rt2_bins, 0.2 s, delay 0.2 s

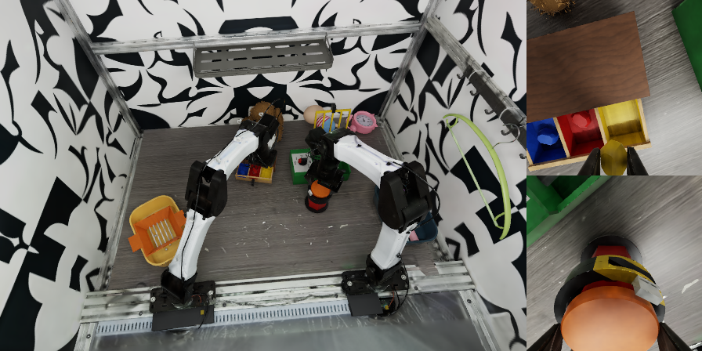R 303 -175 119, 0 0 -100, -57 -82 0, 70. L 440 17 91, 21 -11 -97, -45 -89 0, 18. Camera -181 50 940, 56 -3 -83, -8 -100 -2

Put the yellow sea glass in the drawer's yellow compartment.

0 128 128 128 128 128 128 59 128 128 125 128 128 128 214
